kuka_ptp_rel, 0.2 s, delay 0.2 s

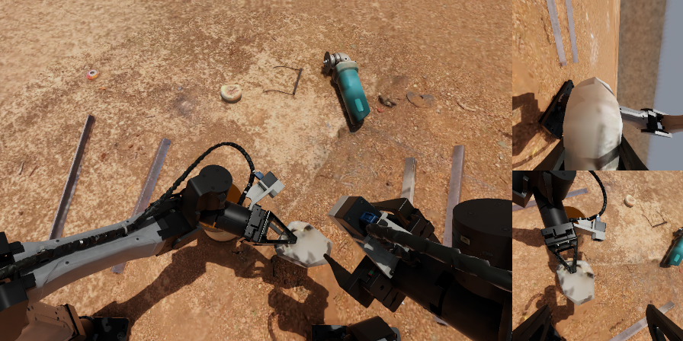R joints 19 53 91 -84 -13 -32, 162 -213 367, 56 43 -70, 76 -62 23, 89. L joints -51 103 62 19 53 -68, 187 -139 209, -28 -94 -22, -13 -19 97, 41. Camera 66 -82 759, 44 1 -90, 3 -100 0

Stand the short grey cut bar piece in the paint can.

R: PTP_REL {A1 -6.62, A2 5.77, A3 -2.17, A4 2.44, A5 2.75, A6 2.45}
R: GRIP(77.4)
L: PTP_REL {A1 0.52, A2 -0.22, A3 4.67, A4 -15.46, A5 -6.45, A6 12.67}
L: GRIP(19.8)
